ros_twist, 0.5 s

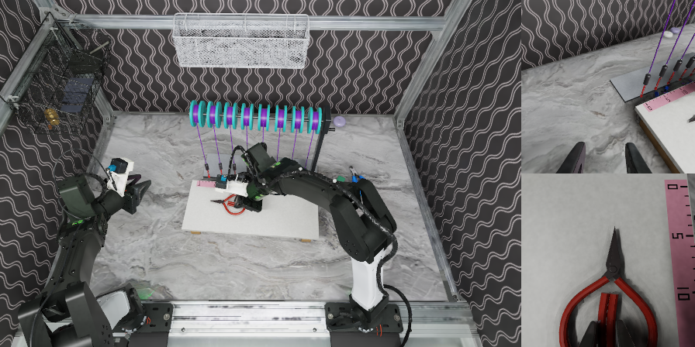R 306 39 85, 4 56 -83, 100 -8 -1, 14. L 322 298 182, 81 -45 -37, -49 -87 0, 32. Camera -138 -21 921, 55 -1 -83, 0 -100 1

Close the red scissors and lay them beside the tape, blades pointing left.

right_twist: {linear: {x: 0.000, y: -0.001, z: 0.000}, angular: {x: 0.00, y: 0.00, z: 0.00}}
right_gripper: {position: 0.007}
left_twist: {linear: {x: 0.000, y: 0.000, z: 0.000}, angular: {x: 0.00, y: 0.00, z: 0.00}}
left_gripper: {position: 0.032}
